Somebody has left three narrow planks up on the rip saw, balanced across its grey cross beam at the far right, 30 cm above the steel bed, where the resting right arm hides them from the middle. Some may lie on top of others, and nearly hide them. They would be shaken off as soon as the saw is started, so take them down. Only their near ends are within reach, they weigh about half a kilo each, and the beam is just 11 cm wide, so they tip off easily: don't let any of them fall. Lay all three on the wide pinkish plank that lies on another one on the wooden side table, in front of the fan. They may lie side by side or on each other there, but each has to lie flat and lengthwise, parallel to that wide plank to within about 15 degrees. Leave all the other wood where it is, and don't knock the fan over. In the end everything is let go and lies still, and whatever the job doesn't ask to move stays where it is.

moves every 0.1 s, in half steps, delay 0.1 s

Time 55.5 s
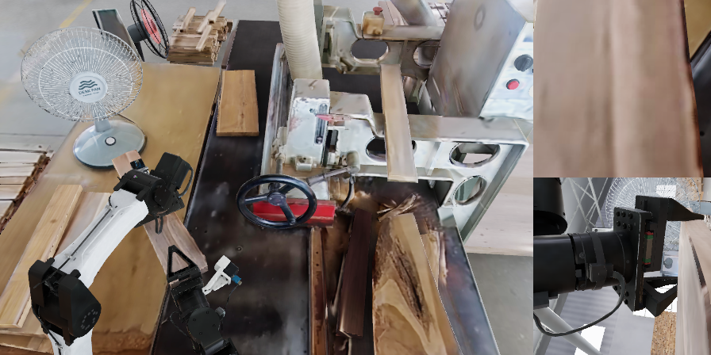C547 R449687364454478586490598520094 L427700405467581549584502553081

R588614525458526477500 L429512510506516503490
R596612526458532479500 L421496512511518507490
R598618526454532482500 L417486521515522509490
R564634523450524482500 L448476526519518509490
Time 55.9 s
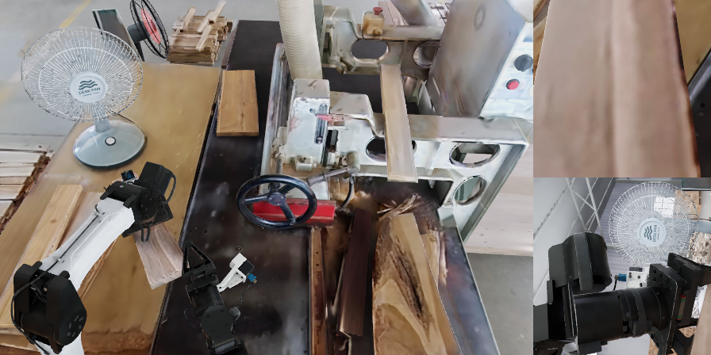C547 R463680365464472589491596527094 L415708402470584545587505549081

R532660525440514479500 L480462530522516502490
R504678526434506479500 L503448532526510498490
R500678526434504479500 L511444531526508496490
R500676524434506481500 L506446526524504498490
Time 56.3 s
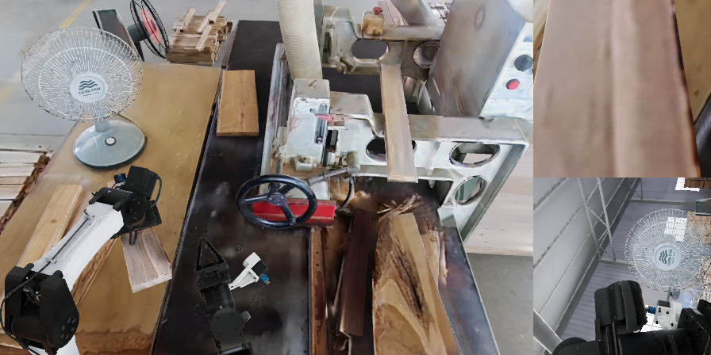C547 R467678365468470590492595529094 L412710403471584546589507544081

R502676524434506481500 L504446522524502498490
R504668522438506481500 L502450520522502498490
R503650518444506482500 L501460518518500499490
R534614517453510486500 L477490514510506499490
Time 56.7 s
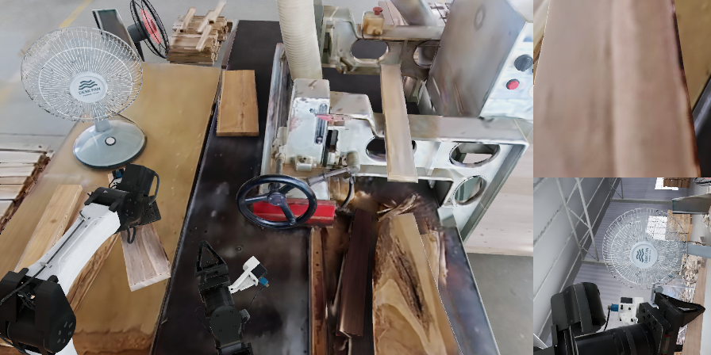C547 R467690367467483593496599517094 L412704405473580553590502543081

R562582519463516489500 L453518510504512500490
R584556521469518492500 L434536505500518500490
R578542520473512494500 L422540504498520500490
R570534520474508496500 L431536510500524500490
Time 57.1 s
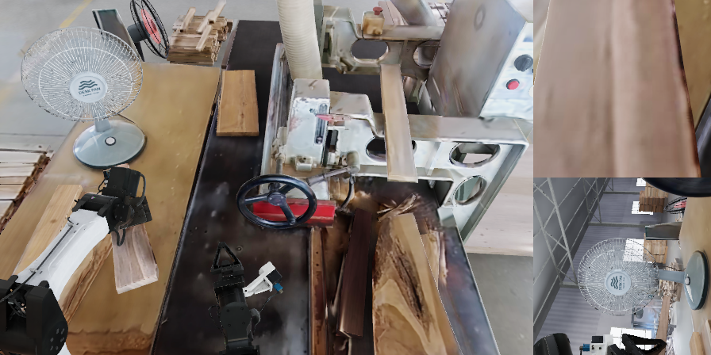C547 R481694370480490598500600510094 L402708404474580554592503539081

R566522523478504498500 L443532515504530498490
R566514523480504500500 L449530516504532496490
R566516525480504502500 L447528516506532496490
R566514523480502504500 L445528519506532496490
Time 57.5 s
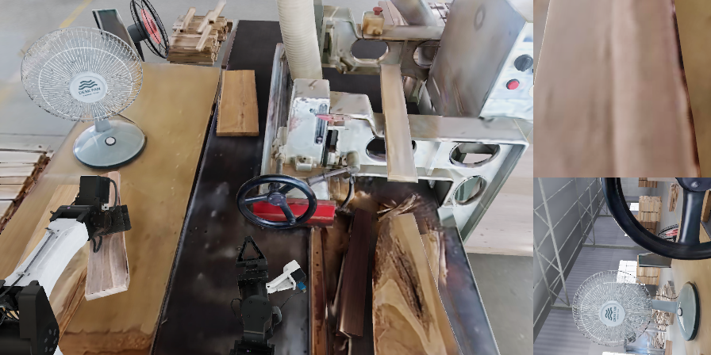C547 R495692373490492599503600508094 L390714404480581555595503530081

R566512525480502504500 L445528519506532496490
R568508525482504505500 L447530518505534494490
R568508525482504505500 L449534518505534494490
R570508524483506507500 L449546518503534494490
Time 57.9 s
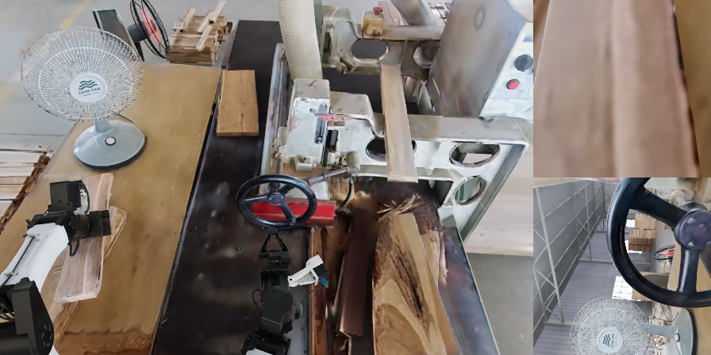C547 R509689376497493600504600507094 L378716403485580558598503521081

R574506524485506507500 L451558518501534492490
R574504526485506507500 L455568518499534492490
R576504526485508509500 L457570518499532490490
R576502526487508509500 L459566517499532490490
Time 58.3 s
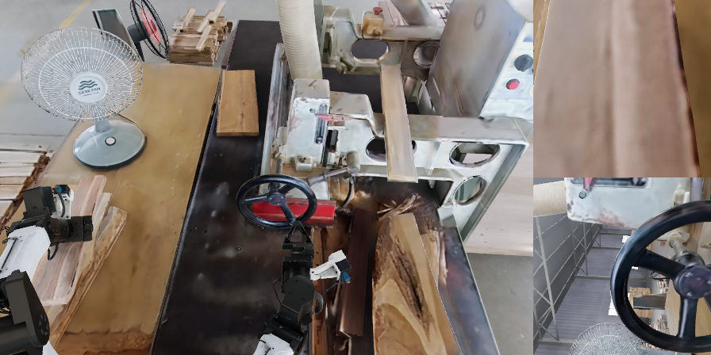C547 R523687380505495600505600505094 L366722403490581558599504511081

R576504524487506509500 L467566519501528490490
R580506526487506509500 L472564522505524490490
R580506526487506509500 L476556526507520491490
R579504528489504509500 L484546527509516489490
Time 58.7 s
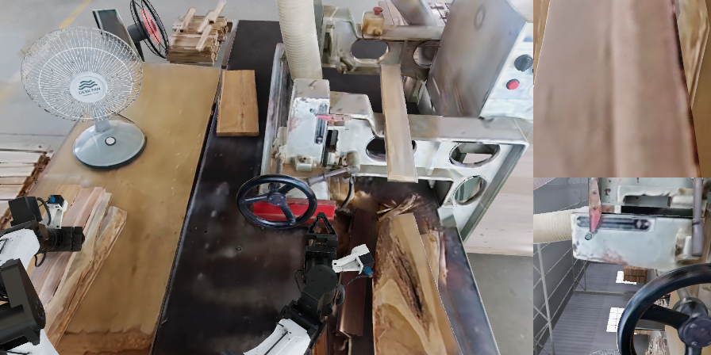C547 R537683383512495599505600505094 L359732403495583556600504504081

R579504528489502511500 L492542523509514489490
R581508528487500511500 L498540520507512487490
R581506528487498511493 L505540518507510487490
R581508528487496511493 L511546515505510488490
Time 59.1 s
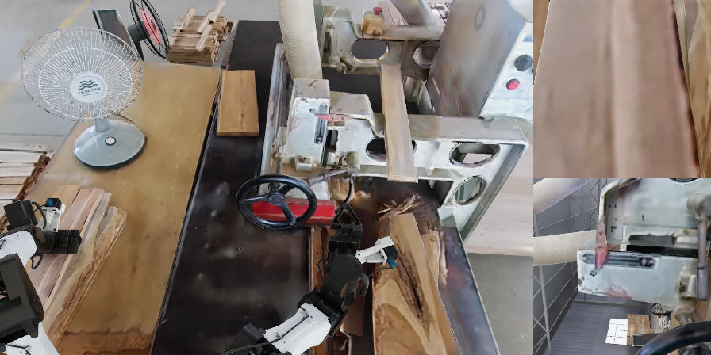C547 R551680387516494599507600505091 L355735405495581558600505501081

R581514530485496513500 L513550511505508486490
R581520530485496515500 L517554507503508486490
R579522530485496517500 L516554505503508486490
R577522528485496517500 L516554503501508484490
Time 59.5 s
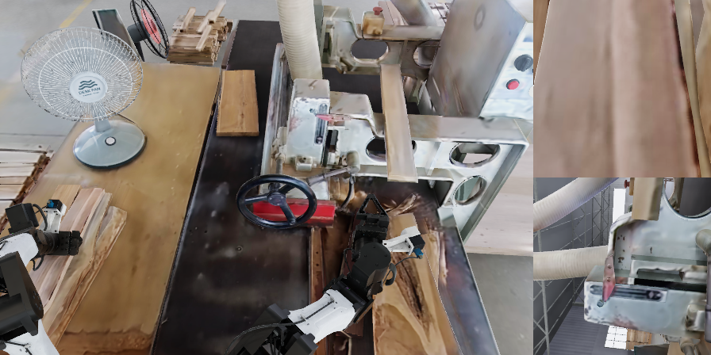C547 R565676391517493598508599506088 L355737406495580560600506501081

R554528520485496517500 L516552501499506484490
R548528518483496517493 L518552499497506484490
R543530517484496519493 L518554495497506484490
R548528518485496517500 L520556494495506484490
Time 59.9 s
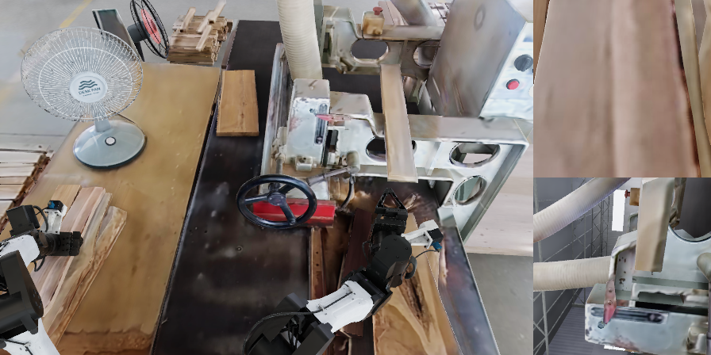C547 R573674394516493598509599506081 L355739407495579561600506500081

R543532515486498519500 L520556494495506484490
R535536513486498519500 L519556492495506482490
R529536512486498519500 L519556490493506483490
R525534510486498519500 L521558490493506483490
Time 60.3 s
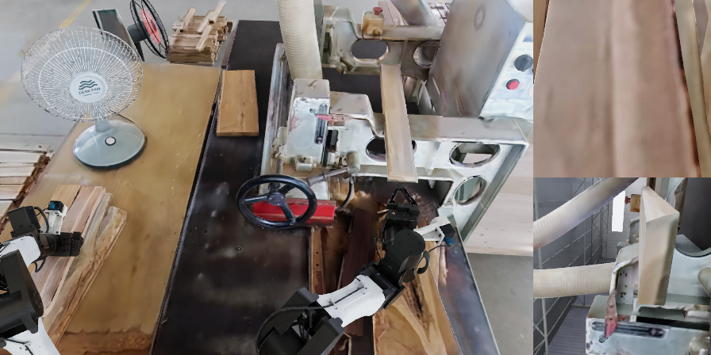C547 R579674396517493598509599506081 L355739407495578562600506500081

R525534508486498519500 L521560488493506483490
R525534508486498519500 L521562488493506483490
R525534510486498519500 L521564486491504483490
R523536508486498519500 L521566486491504483490
